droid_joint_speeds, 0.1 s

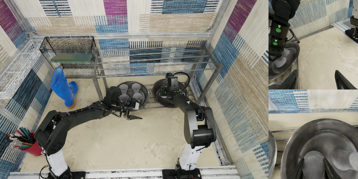R joints 3 103 69 -6 1 3, 500 -279 127, 75 2 -66, 1 -100 -3, 36. L joints -39 107 71 6 54 43, 290 -102 193, -12 -95 -28, -94 20 -28, 68. Camera -111 -64 885, 63 0 -78, -2 -100 -1

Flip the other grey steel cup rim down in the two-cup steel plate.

[0.00, 0.07, -0.01, 0.05, 0.02, 0.04, 0.68, 0.00, 0.00, 0.00, 0.00, 0.00, 0.00, 0.27]
